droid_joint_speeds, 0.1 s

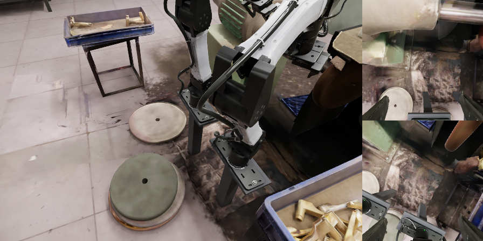R joints 22 59 81 -86 -1 -4, 178 -72 621, 40 19 -90, 44 -90 0, 92. L joints 13 77 97 -84 7 11, 273 195 651, 46 -1 -89, 1 -100 1, 92. Camera -323 -420 952, 28 63 -73, 92 -40 0

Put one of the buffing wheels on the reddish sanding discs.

[0.40, -0.14, -0.12, -0.03, 0.02, 0.07, 0.00, 0.00, 0.00, 0.00, 0.00, 0.00, 0.00, 0.00]
